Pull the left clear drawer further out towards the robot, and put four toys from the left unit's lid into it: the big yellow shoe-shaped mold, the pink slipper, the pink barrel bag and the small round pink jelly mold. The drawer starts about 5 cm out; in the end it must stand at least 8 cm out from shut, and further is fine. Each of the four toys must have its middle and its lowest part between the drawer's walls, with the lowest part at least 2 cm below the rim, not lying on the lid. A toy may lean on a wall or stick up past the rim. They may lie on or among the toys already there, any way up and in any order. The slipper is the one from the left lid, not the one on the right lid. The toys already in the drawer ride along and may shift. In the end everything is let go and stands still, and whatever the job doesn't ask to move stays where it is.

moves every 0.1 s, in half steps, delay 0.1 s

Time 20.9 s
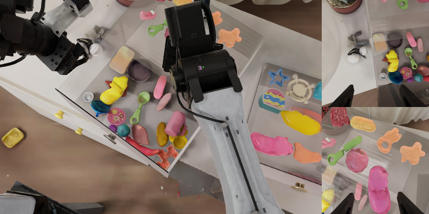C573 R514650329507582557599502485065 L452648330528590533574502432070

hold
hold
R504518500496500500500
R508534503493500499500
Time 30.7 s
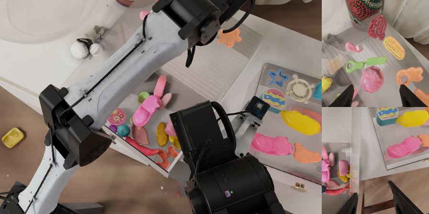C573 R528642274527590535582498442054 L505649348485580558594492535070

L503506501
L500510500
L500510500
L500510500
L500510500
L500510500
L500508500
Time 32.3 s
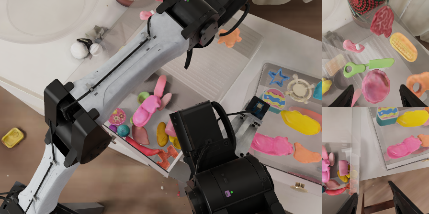C573 R528642274527590535582498442054 L503657350481582554593497536070

L504544498492502506500
L503542497490502507500
L503534497492502506500
L502530495492502506500
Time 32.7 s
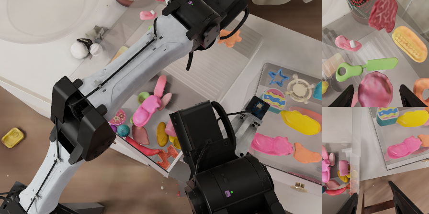C573 R528642274527590535582498442054 L504663350479583552593501536070

L502526495493502503500
L502526495493502503500
L502526495493502503500
L502526495493502503500
L502526495493502503500
L502526495493502503500
L502526495493502503460
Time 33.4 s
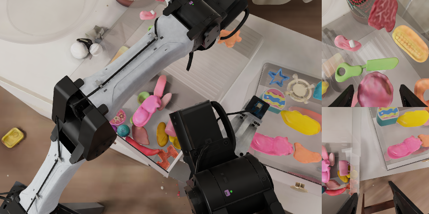C573 R528642274527590535582498442054 L504663350479583552593501536070

L502524495494502502460
L505524496494502500460
L504522494494500500460
L504522494494500500460
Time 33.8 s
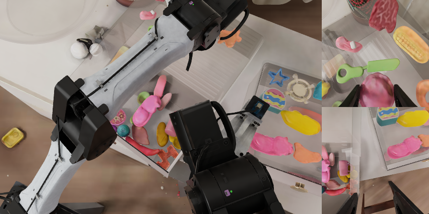C573 R528642274527590535582498442054 L503663350478582552593503536051

L504522494494500500460
L504496494498500496490
L504468494502502490490
L496450486504502490490
L491432478506502489490
L480424463504502490490
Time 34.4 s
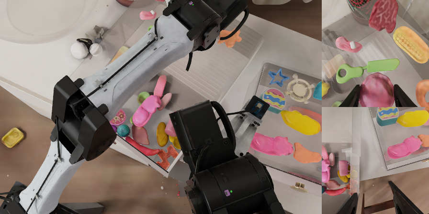C573 R528642274527590535582498442054 L503663350478582553593502535051

L469416452503502492490
L474416463506502493490
L484418478509500492490
L493422490513500490490
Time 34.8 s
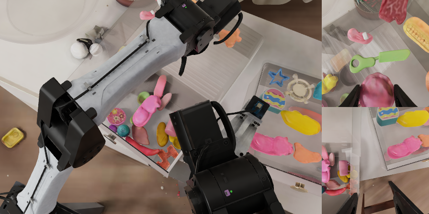C573 R528642274527590535582498442054 L500662345479585549594503534051

L494428492514500492490
L494428492514500492490
L493424494514500492490
L494426496514498492490
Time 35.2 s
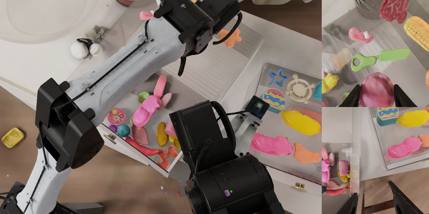C573 R528642274527590535582498442054 L500661345480585549594503534051

L493442499513498495490
L496462500509498496490
L498482501506500500490
L501496502
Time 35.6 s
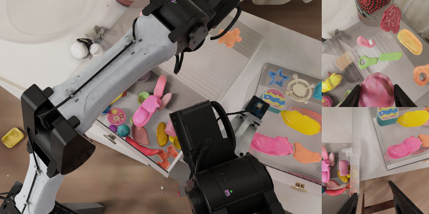C573 R528642274527590535582498442054 L499653344483583553594498535051

hold
L502504499
L502506499
L500506500
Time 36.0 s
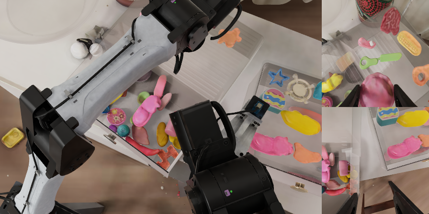C573 R528642274527590535582498442054 L499652344482583554594498535051

L500506500
L500506500
L500504500
L500504500
L500504500
L487504484496516502490
L476504469496532500490
L459498444493558499490
L462474436495580489490
L463464438496594486490
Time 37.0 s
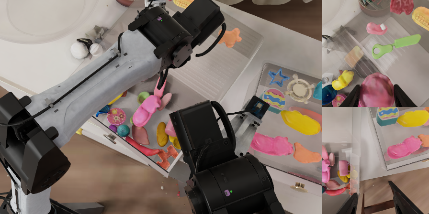C573 R528642274527590535582498442054 L492657335485586550598506519051

L468468440496600486490
L474486437494606492490
L476506428492610497490
L488548442495592498490
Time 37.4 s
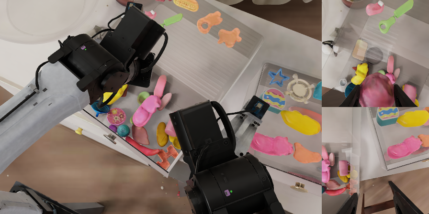C573 R528642274527590535582498442054 L481654323509588546597503476051

L502584458498574494490
L519610483499550492490
L528614504504532490490
L535590520509518485490
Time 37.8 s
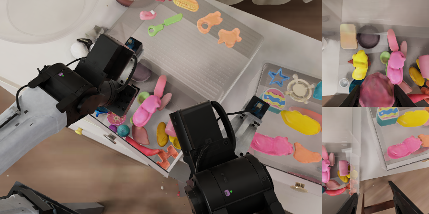C573 R528642274527590535582498442054 L476667313518592536585504448051

L536578528511510485490
L535560531509508485490
L532550530509506485490
L530526524507506486514
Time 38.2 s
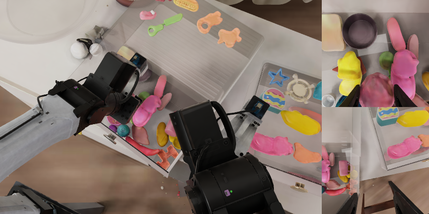C573 R528642274527590535582498442054 L477684314520591536582504443051

L525510518505504487513
L521496515503504488512
L519496509502504488500
L516470506501504491500
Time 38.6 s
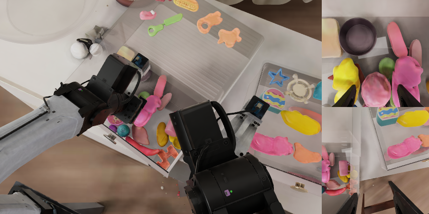C573 R528642274527590535582498442054 L479686316522590538582504443063

L512442503499504492500
L512394503499504492500
L513352505502504488500
L502336504501504491500
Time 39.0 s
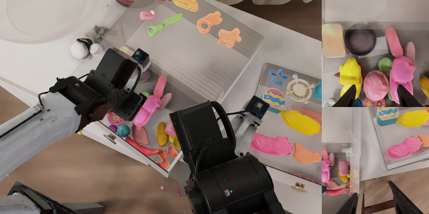C573 R528642274527590535582498442054 L479677316523589539582504443063

L484344498495504493500
L441384510490504498500
L408414524487504501500
L381448537487506501500
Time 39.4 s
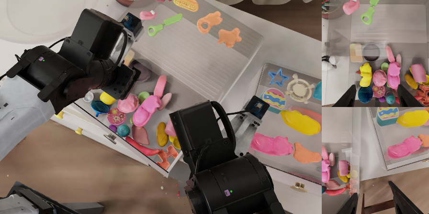C573 R528642274527590535582498442054 L475652322525587543583503445063

L381462546490510498500
L407478542491516495500
L433488537491518495500
L475492519494520492500
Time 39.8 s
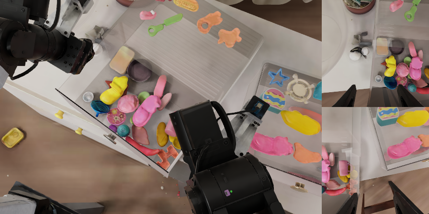C573 R528642274527590535582498442054 L453645330520589541586504449063

L502492510498518490500
L516494502500514489500
L516494506501510491500
L514492507501508491500
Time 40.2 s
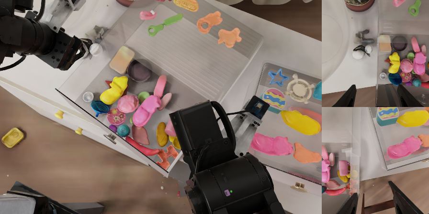C573 R528642274527590535582498442054 L450646330522590538583503444063

L515492509501506491500
L512494508501504491500
L508496508501502493500
L502498506
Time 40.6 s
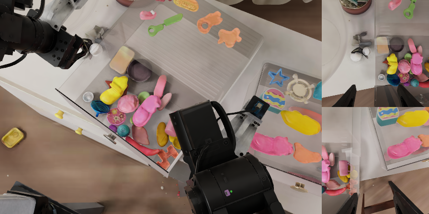C573 R528642274527590535582498442054 L452645331526589537581500442063

L500498504
L500498504
L500498504
L500500504
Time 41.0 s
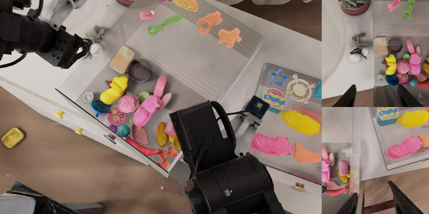C573 R528642274527590535582498442054 L452645331528589537581499442063

hold
hold
hold
hold
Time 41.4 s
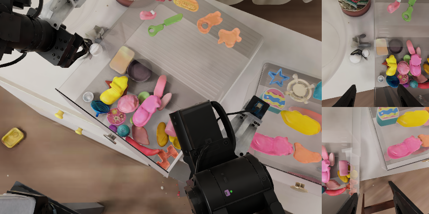C573 R528642274527590535582498442054 L452644332528588538581499442063

hold
hold
hold
hold
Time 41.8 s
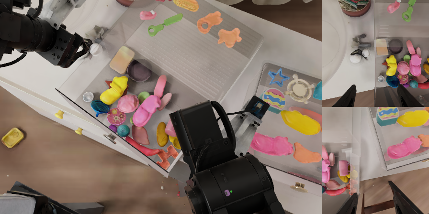C573 R528642274527590535582498442054 L452644332528588538581499442063

hold
hold
hold
hold
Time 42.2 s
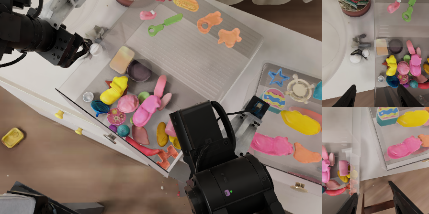C573 R528642274527590535582498442054 L452644332528588538581499442063

hold
hold
hold
hold
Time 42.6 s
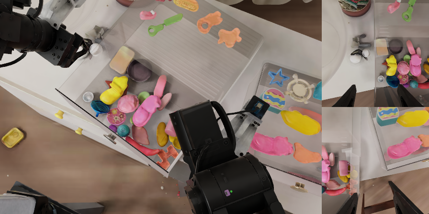C573 R528642274527590535582498442054 L452644332528588538581499442063

done
